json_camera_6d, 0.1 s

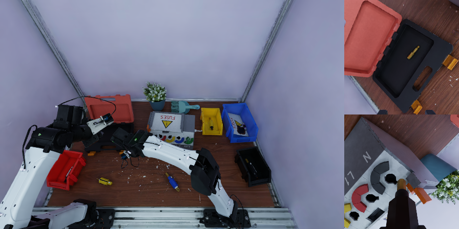R -132 116 803, 5 -9 99, -62 -78 -4, 26. L -318 69 707, 11 1 99, 53 84 -7, 33. Camera 877, -1 -64 -77
{"right": {"position": [-0.132, 0.116, 0.803], "rotation": [-0.784, 0.613, 0.098, -0.619, -0.784, -0.043], "gripper": 0.026}, "left": {"position": [-0.318, 0.069, 0.707], "rotation": [0.837, -0.539, -0.093, 0.534, 0.843, -0.068], "gripper": 0.033}}

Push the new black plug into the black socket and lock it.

{"right": {"position": [-0.122, 0.124, 0.811], "rotation": [-0.755, 0.642, 0.135, -0.648, -0.762, 0.000], "gripper": 0.014}, "left": {"position": [-0.318, 0.069, 0.707], "rotation": [0.837, -0.538, -0.093, 0.534, 0.843, -0.068], "gripper": 0.034}}
